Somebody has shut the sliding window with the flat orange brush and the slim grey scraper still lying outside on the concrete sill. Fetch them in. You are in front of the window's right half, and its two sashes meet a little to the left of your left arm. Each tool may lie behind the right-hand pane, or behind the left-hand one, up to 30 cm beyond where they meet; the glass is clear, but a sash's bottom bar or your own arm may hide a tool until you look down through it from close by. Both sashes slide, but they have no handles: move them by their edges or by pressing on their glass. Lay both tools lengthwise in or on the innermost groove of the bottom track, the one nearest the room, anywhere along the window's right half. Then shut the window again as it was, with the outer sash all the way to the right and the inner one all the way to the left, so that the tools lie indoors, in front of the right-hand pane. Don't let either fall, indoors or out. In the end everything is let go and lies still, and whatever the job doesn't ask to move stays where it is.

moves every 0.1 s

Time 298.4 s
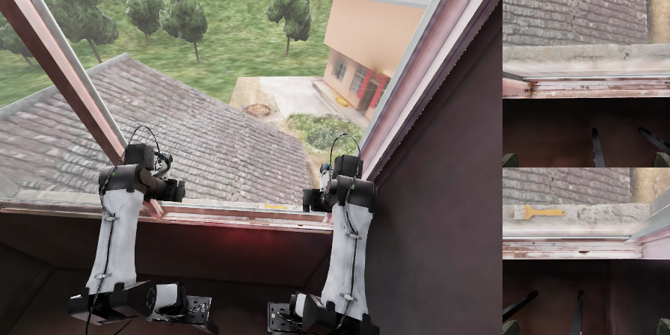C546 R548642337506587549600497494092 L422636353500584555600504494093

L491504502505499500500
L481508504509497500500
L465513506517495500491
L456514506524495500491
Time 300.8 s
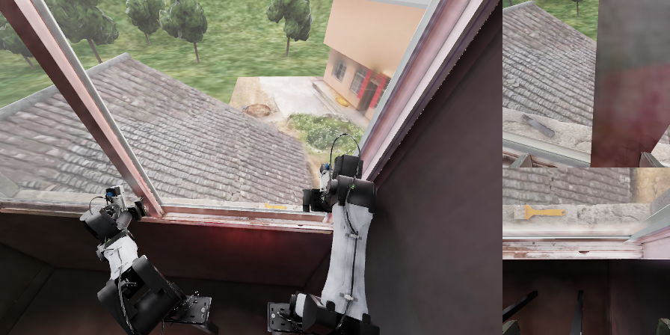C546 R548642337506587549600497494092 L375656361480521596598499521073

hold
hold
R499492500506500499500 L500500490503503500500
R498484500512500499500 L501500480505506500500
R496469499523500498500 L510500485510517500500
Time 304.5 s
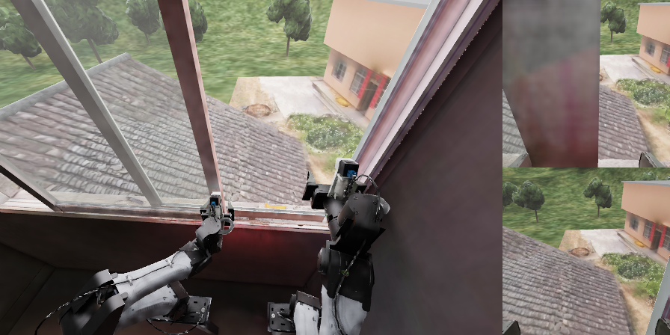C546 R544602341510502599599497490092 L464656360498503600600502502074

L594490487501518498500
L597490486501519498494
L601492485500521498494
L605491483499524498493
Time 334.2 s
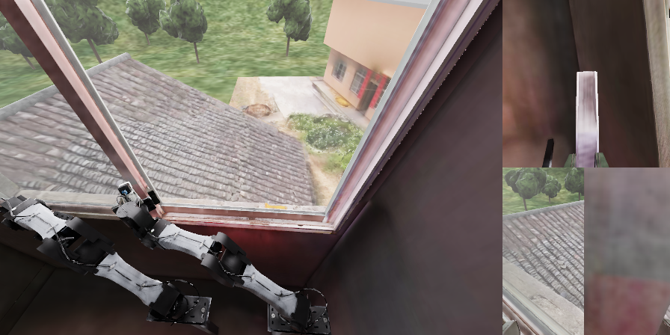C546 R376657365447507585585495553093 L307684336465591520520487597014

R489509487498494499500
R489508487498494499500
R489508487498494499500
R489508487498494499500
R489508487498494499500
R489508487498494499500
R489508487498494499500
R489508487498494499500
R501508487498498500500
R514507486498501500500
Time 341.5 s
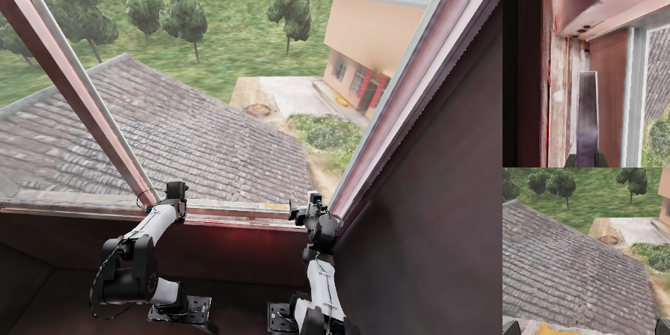C546 R541663362490509599599502510092 L409692363462583540501457590014

R513495502501507499500
R510494501501505499500
R507495501501503499500
R504494501
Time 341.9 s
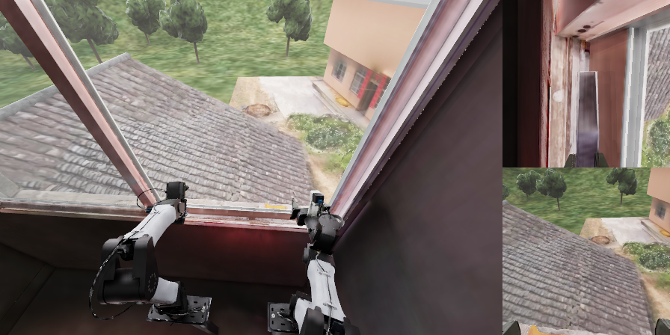C546 R545663362496509600600501504092 L409692363462583540501457590014

R501496501
R500498501
hold
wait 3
R505496499502504499500 L500505497500501501490
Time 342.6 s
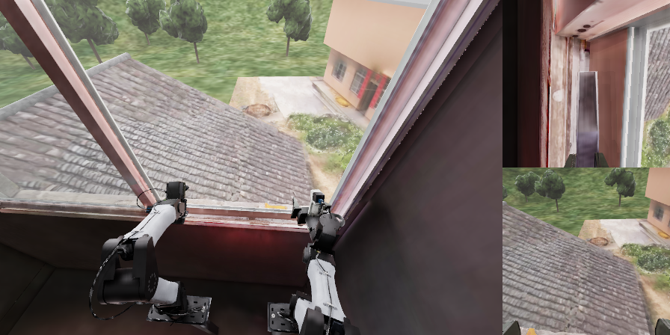C546 R545662362497508600600500503092 L409692363462583541501457590014

R512491498504509498500 L501509495499502501490
R516489498504511498500 L500513494
R517488499504511498500 L500512497
R512491501503507499500 L500511499
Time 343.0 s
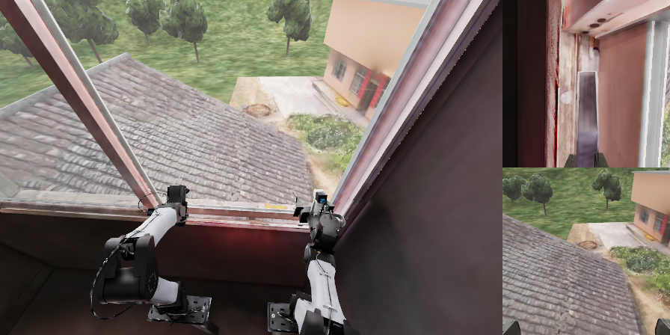C546 R549660363505505600600499495092 L409696362462583541501457590014

R509493503503504499500 L500511498
R506496506 L500508499
R504502508 L500505499
R503504508 L500503499
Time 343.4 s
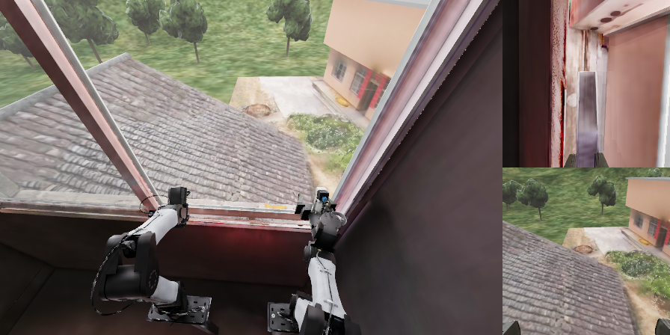C546 R551658364507503600600498493092 L409699362462584540501457590014

R501504508 L500502499
R500504507
R500503506
R500502505
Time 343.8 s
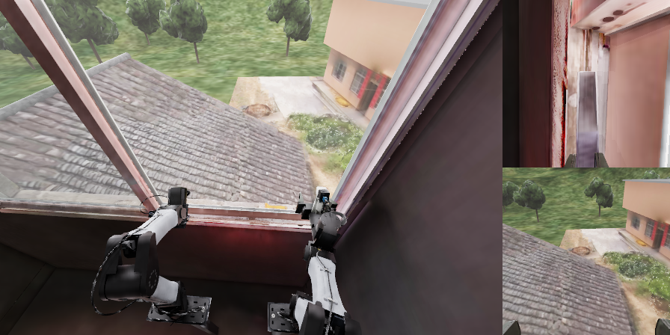C546 R552657365509502600600497491092 L409699361462584540501457590014

R499503505
R498503505
R498503505
R499503505
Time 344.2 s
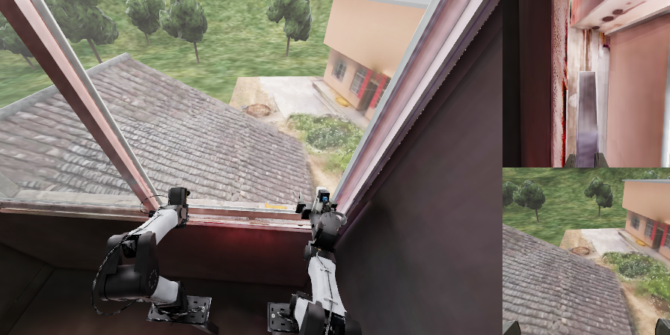C546 R552657365509502600600497491092 L409699361462584540502458591014

R499503505
R499503505
R498503505
R498503505
R498503505
R499503505
R499502507 L500500500501500500514
R499501509 L500500500501500500514
R498501509 L501495499500500500511
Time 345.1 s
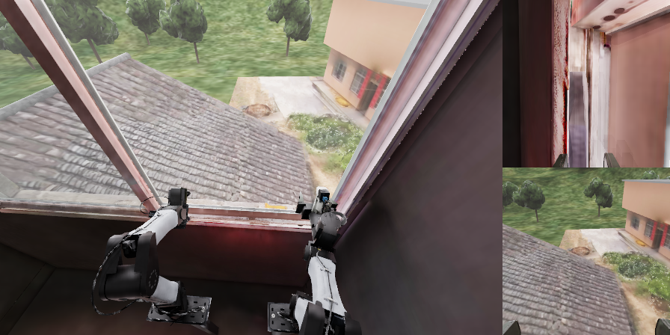C546 R552657365509502600600497491092 L409700361462583540503458590026

R497501509 L501489498
R495501509 L503478496
R493501509 L505464498503500500500
R491501509 L503455495506500500500
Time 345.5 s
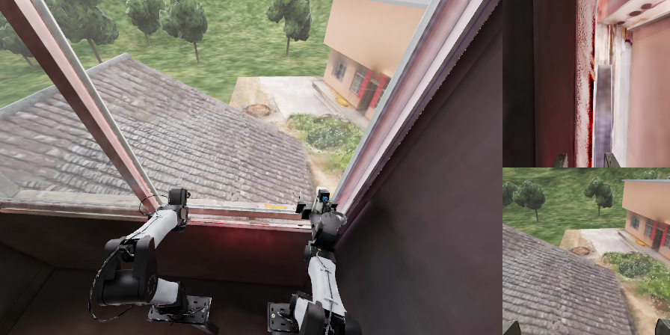C546 R552657365509502600600497491092 L410698356463586535503464593026

R488501509 L499451491509499500500
R486501510 L497453480508499500500
R484501510 L496454475507499500500
R483502510 L496460479506499500500
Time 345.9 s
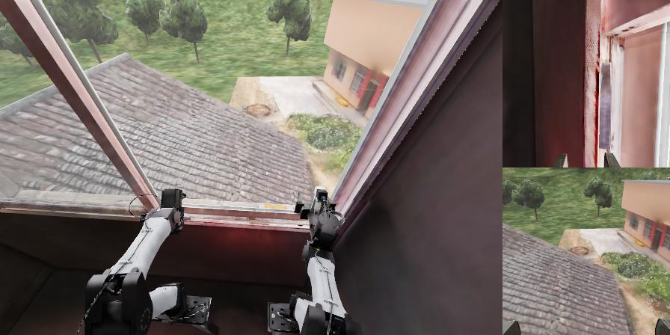C546 R551657365510502600599496491092 L411686347463585537503461592026

R483502510 L495466484505499500500
R484502510 L497475495505500500500
R484502510 L497480502505500500500
R484502510 L498483505505500500500
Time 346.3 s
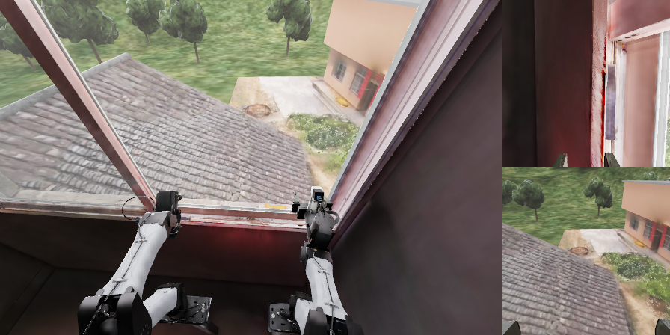C546 R548657365509502600599496491092 L410683343463585538504461592026

R484502510 L498484505505499500500
R484502510 L498484505505499500500
R485502510 L498484505505499500500
R485502510 L498487504504499500500
